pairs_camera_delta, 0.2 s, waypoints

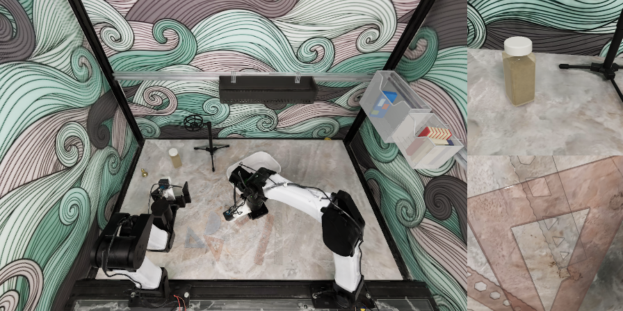R 71 221 851, -3 59 81, -41 -74 53, 30. L -242 124 897, -3 -67 75, 100 -8 -3, 94. Camera 884, 0 -65 -76

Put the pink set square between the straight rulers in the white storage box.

R: position x=+6 y=-49 z=+8 rotation rx=+4.2 ry=-2.6 rz=-0.4 grip=-2 | L: position x=+0 y=+0 z=+0
